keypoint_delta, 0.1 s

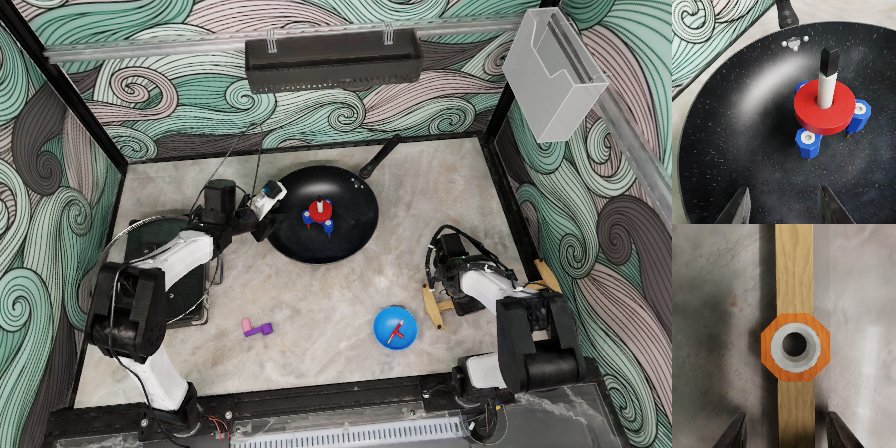R 304 947 352, 41 91 12, 20 4 -98, 46. L -161 837 543, 63 53 56, 59 13 -80, 40. Camera 968, -2 86 52, 100 3 0

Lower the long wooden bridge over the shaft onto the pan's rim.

R501504496502500494502497503 L500500500503500496497499503
